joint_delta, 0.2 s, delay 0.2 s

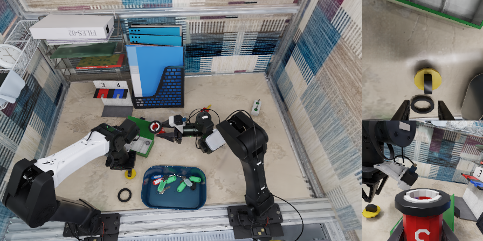R joints 30 120 49 78 -58 -5, 316 44 141, 2 100 4, 98 -3 18, 40. L joints -33 81 55 -64 -1 -27, 189 183 76, -1 0 -100, -10 -99 0, 35. Camera -148 -19 889, 56 -3 -83, -6 -100 0

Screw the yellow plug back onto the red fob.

R500500500500500500460 L489519443581504484501
